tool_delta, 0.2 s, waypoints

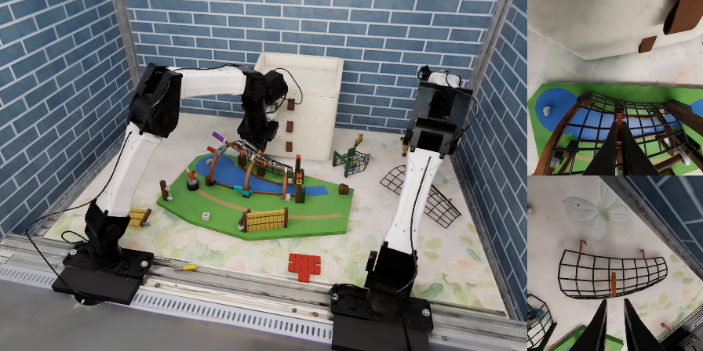R 453 603 816, 15 99 -7, 45 -13 -89, 22. L -5 594 895, 12 96 26, 92 0 -39, 7. Camera 704, 0 62 79, 100 0 0

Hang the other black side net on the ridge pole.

R503497510501501500501 L500500500500500500493
